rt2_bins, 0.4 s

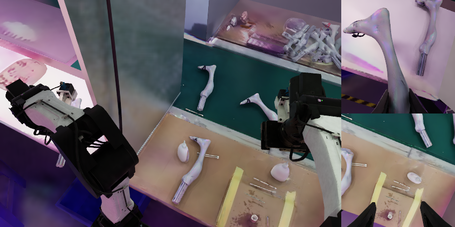R 327 -74 194, 33 14 -93, 38 -93 0, 65. L 147 464 133, 46 12 -88, 33 -94 5, 27. Camera -161 -20 809, 56 29 -77, 46 -89 0

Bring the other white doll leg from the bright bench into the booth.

0 128 128 128 128 128 128 77 84 66 159 118 138 217 255
